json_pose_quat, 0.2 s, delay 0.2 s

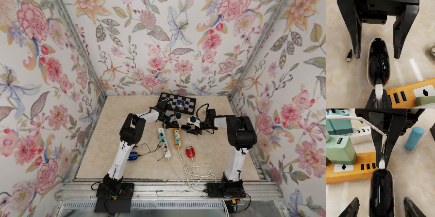R 386 -140 48, 16 85 -50, 99 -15 6, 61. L 397 -70 48, -18 -82 -54, -98 19 4, 8. Camera -137 34 890, 64 1 -77, 0 -100 -1
{"right": {"position": [0.386, -0.140, 0.048], "rotation": [0.304, -0.646, -0.578, -0.395], "gripper": 0.061}, "left": {"position": [0.397, -0.070, 0.048], "rotation": [0.380, 0.567, -0.671, 0.291], "gripper": 0.008}}

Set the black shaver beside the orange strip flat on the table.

{"right": {"position": [0.385, -0.127, 0.034], "rotation": [0.318, -0.652, -0.567, -0.391], "gripper": 0.060}, "left": {"position": [0.398, -0.070, 0.048], "rotation": [0.380, 0.566, -0.671, 0.293], "gripper": 0.000}}
